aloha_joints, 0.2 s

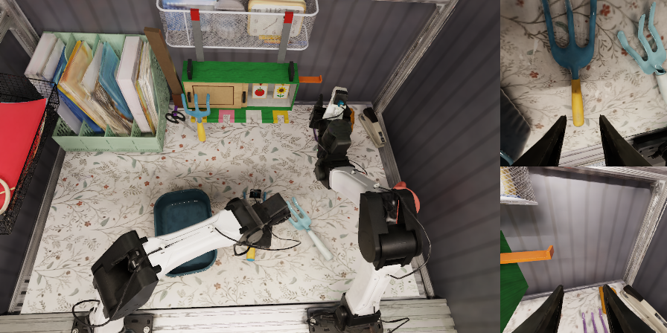R joints 5 114 68 48 17 -1, 580 -298 238, 98 -20 2, -20 -98 0, 52. L joints -59 117 91 -54 -3 -51, 220 -66 76, 11 -14 -98, -15 -98 13, 48. Camera 12 -1 908, 46 -7 -89, -4 -100 5
[-1.037, 2.034, 1.595, -0.941, -0.050, -0.883, 0.51, 0.091, 1.992, 1.183, 0.845, 0.294, -0.020, 0.55]

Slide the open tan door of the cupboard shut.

[-1.042, 2.035, 1.599, -0.989, -0.042, -0.891, 0.50, 0.091, 1.992, 1.183, 0.845, 0.294, -0.020, 0.54]
